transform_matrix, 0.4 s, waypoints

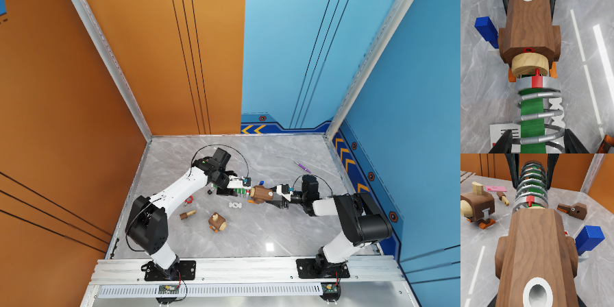R 278 -115 91, 19 96 -20, 97 -16 18, 52. L 284 34 146, 6 -54 -84, -96 18 -19, 47. Camera -113 53 892, 63 0 -78, -1 -100 -2
right matrix: -0.138 0.972 0.191 0.278 0.229 -0.156 0.961 -0.115 0.964 0.176 -0.201 0.091; gripper: 0.052
left matrix: -0.256 -0.965 0.060 0.284 -0.820 0.184 -0.541 0.034 0.511 -0.187 -0.839 0.146; gripper: 0.047

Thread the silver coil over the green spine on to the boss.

right matrix: -0.141 0.970 0.196 0.280 0.233 -0.160 0.959 -0.115 0.962 0.181 -0.203 0.091; gripper: 0.012
left matrix: -0.265 -0.961 0.084 0.291 -0.817 0.177 -0.548 0.028 0.512 -0.214 -0.832 0.152; gripper: 0.003
